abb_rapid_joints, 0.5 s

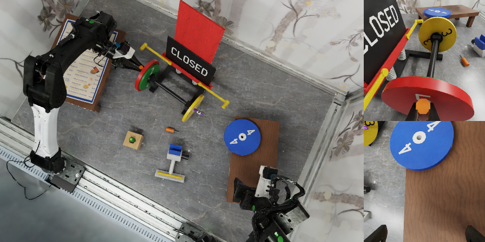R joints -26 68 51 -52 -32 -36, 260 -329 151, 48 36 -80, 34 -92 -21, 88. L joints 4 138 110 -70 71 97, 450 188 120, 1 -94 -34, -100 -2 2, 13. Camera 203 -118 1022, 16 9 -98, 46 -89 -1
T_ROB_R: MoveAbsJ [-25.9,68.0,50.6,-52.4,-31.8,-36.4], vmax, fine, tool0;
T_ROB_R: g_MoveTo 88.1;
T_ROB_L: MoveAbsJ [4.4,137.5,110.0,-70.1,71.4,97.1], vmax, fine, tool0;
T_ROB_L: g_MoveTo 13.2;

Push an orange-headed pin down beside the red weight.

T_ROB_R: g_MoveTo 88.5;
T_ROB_L: MoveAbsJ [4.3,138.7,107.7,-66.4,70.9,96.8], vmax, fine, tool0;
T_ROB_L: g_MoveTo 0.0;
